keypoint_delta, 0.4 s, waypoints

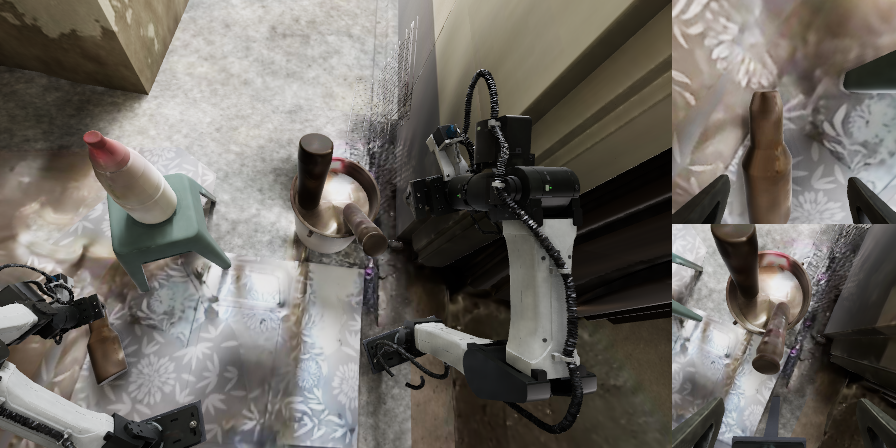R 264 504 287, -14 89 44, 95 -1 31, 94. L -555 987 92, -8 98 19, 90 -1 44, 82. Camera 1149, 14 91 38, 99 -15 0

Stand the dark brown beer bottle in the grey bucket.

R500500500 L471601496496502491504500494
